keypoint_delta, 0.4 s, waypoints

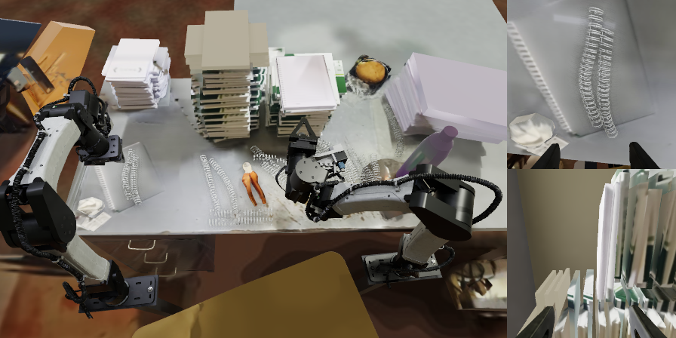R 120 662 482, 15 -3 99, 1 100 3, 59. L -425 772 457, -2 99 12, 99 0 14, 54. Camera 911, -1 88 48, 100 1 0

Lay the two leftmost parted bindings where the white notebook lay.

R500500500500495500500504500 L499490494504499503496500501
